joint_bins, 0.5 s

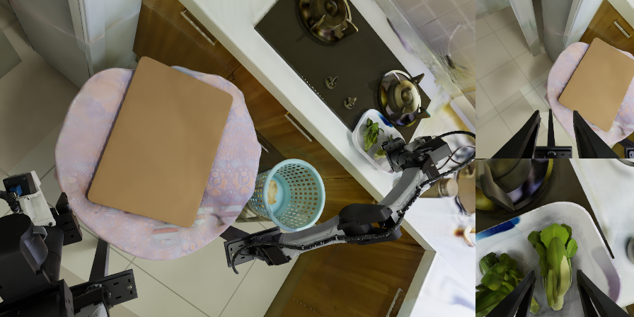R joints -64 130 127 -56 2 5, 240 -759 167, 20 -48 -86, -94 -35 -2, 57. L joints 6 74 93 -75 6 0, 295 265 318, 57 -5 -82, 5 -99 9, 46. Camera 324 150 969, -2 -38 -92, -17 -91 38

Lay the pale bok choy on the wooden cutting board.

128 129 124 133 128 128 154 143 135 141 118 136 138 126
